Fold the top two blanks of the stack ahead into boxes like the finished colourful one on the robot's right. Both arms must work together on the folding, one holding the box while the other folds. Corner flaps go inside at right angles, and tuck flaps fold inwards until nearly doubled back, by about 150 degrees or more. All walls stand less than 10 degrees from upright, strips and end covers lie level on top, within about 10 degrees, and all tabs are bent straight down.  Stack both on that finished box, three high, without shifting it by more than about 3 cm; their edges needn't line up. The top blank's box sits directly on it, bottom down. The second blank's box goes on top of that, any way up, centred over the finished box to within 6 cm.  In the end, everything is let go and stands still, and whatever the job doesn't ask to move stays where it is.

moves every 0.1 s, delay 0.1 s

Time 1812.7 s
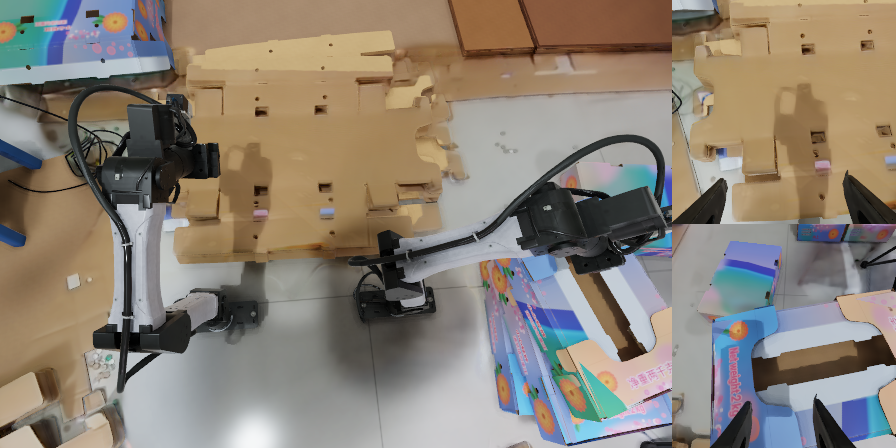C569 R621656298574566510514500401043 L435673352502577563600500498083

R476505535500485501500 L500500500500500500505
R473504536500483501506
R470505536500483501506
R473506532500484502500
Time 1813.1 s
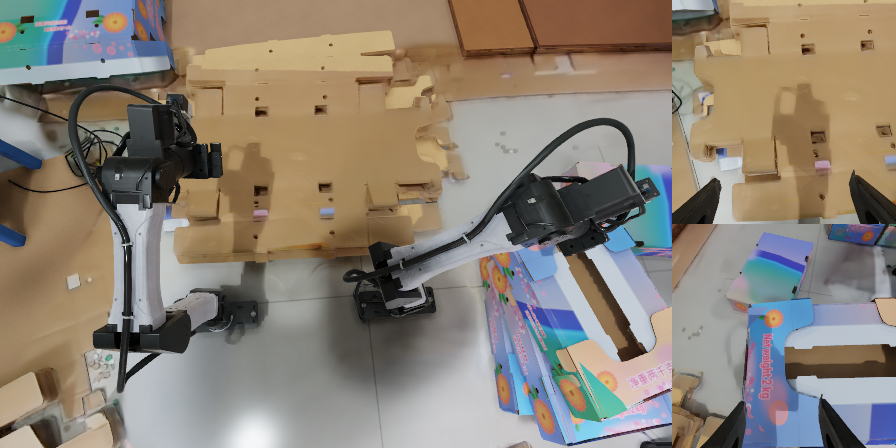C569 R615657310571567523531500405051 L435673352502577563600500498090

R472507530499484502505
R471508531499483502505
R473508527499484502500
R472509526499484502506
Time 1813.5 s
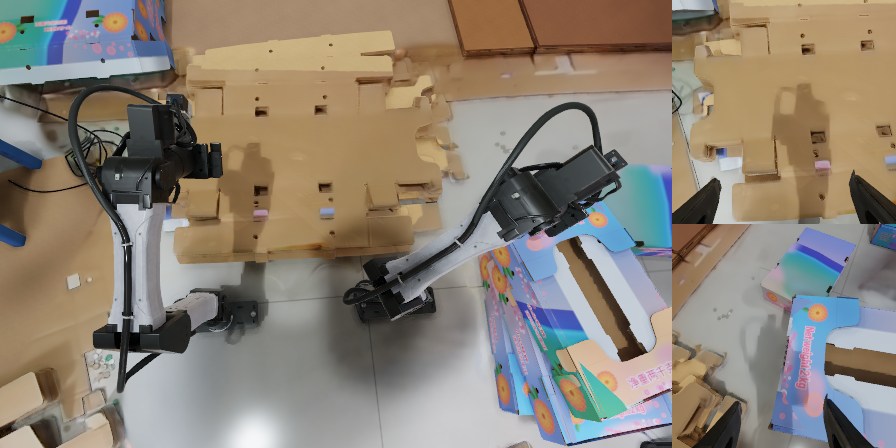C569 R606658321564568536549500413057 L435673352502577563600500498090

R470510528498483503506
R473510525498485503500
R473510524498484502506
R471512525498483502506
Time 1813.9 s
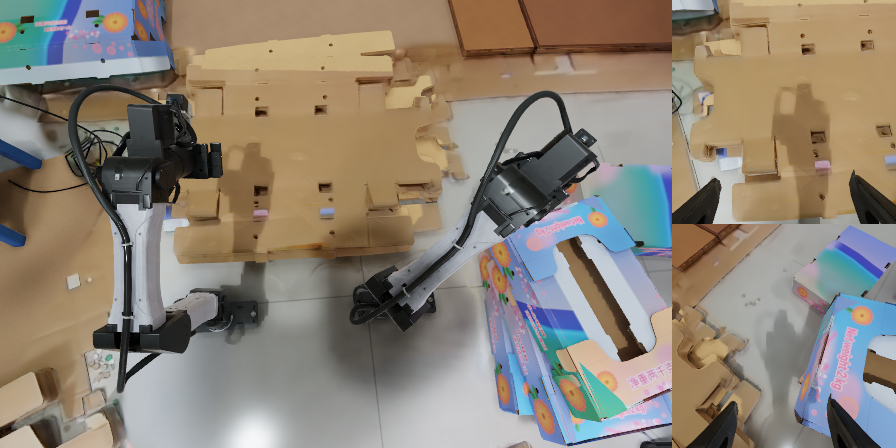C569 R598659331554569547565500424064 L435673352502577563600500498090

R473512522498485502500
R471511521498485502506
R469511523498483502506
R472511519498485502500
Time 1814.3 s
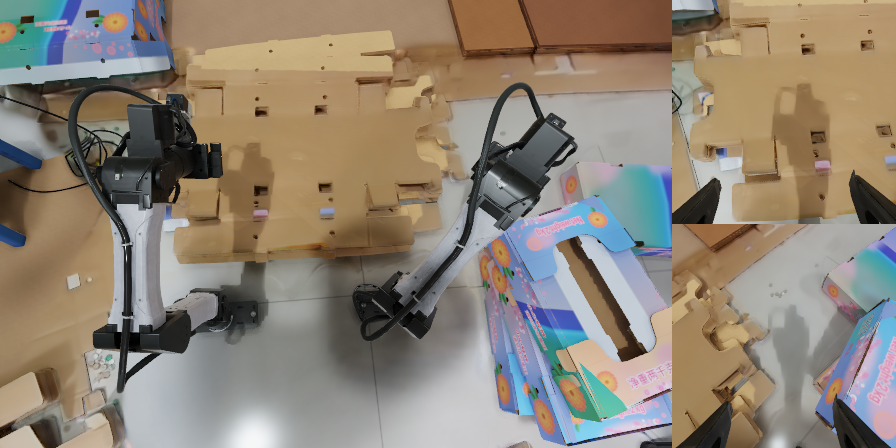C569 R589662339543572555578500438072 L435673352502577563600500498090

R470512519498485502506
R466513520498483501506
R469512518498485501500
R469511516498485501506
